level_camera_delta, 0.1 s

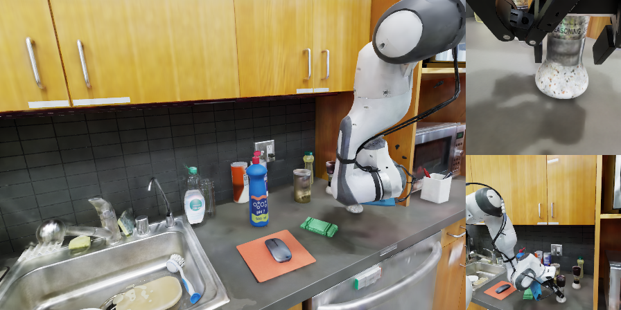R 452 393 823, 21 78 59, 94 -1 -34, 55. Camera 441, -2 21 98, 100 8 0

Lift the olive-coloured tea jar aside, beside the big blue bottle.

R497498502500500500532
